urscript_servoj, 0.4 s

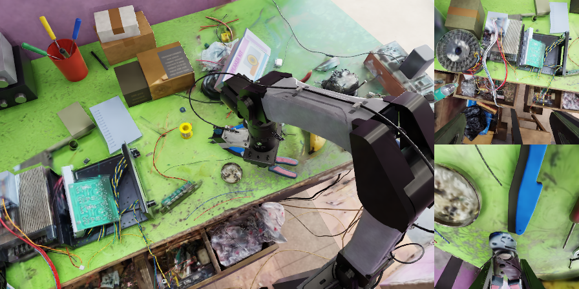R joints 2 106 72 -62 6 -37, 303 -237 38, -11 -11 -99, 63 -78 2, 32. L joints 12 76 99 -83 6 12, 277 271 314, 51 0 -86, -2 -100 -1, 92. Camera 120 22 701, 37 -25 -89, -56 -83 0
servoj([0.0340, 1.8560, 1.2514, -1.0795, 0.1004, -0.6376]) # right
rq_move(167) # right
servoj([0.2087, 1.3264, 1.7354, -1.4486, 0.1087, 0.2068]) # left
rq_move(0) # left

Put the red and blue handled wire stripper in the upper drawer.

servoj([0.4642, 1.6461, 1.1259, -1.0677, 0.0637, -0.4575]) # right
rq_move(255) # right
